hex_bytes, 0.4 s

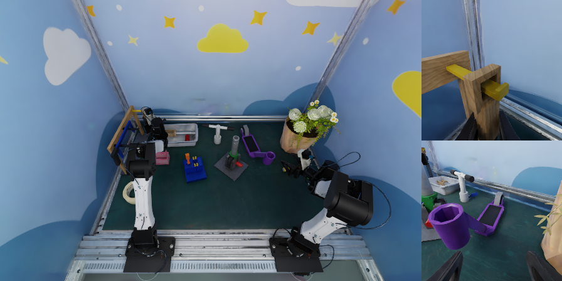R 397 733 507, -57 15 81, 81 -3 58, 70. L -374 690 766, -66 -3 75, 75 1 66, 24. Camera 870, 0 76 65, 100 0 0

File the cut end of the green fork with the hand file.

8008008008008008004187FF77387F800800800FFF
